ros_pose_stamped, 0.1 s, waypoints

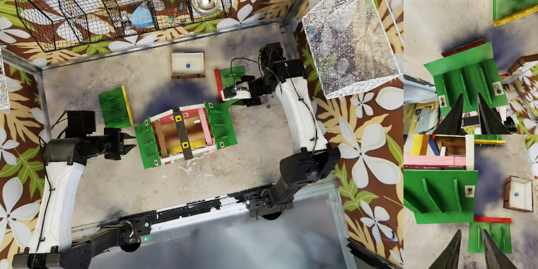R 406 -221 163, 3 61 -79, 100 2 5, 34. L 331 163 164, 2 -48 -88, 96 -22 15, 25. Camera 248 -70 867, 8 -2 -100, -21 -98 0
right_pose: {position: {x: 0.4064, y: -0.2208, z: 0.1634}, orientation: {x: -0.658, y: -0.681, z: -0.242, w: 0.211}}
right_gripper: {position: 0.0343}
left_pose: {position: {x: 0.3312, y: 0.1627, z: 0.1642}, orientation: {x: 0.769, y: 0.588, z: -0.141, w: 0.205}}
left_gripper: {position: 0.0251}

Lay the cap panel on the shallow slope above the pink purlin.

right_pose: {position: {x: 0.4586, y: -0.2629, z: 0.1134}, orientation: {x: -0.693, y: -0.681, z: -0.169, w: 0.163}}
right_gripper: {position: 0.0346}
left_pose: {position: {x: 0.3512, y: 0.1839, z: 0.1592}, orientation: {x: 0.846, y: 0.484, z: -0.094, w: 0.202}}
left_gripper: {position: 0.0262}
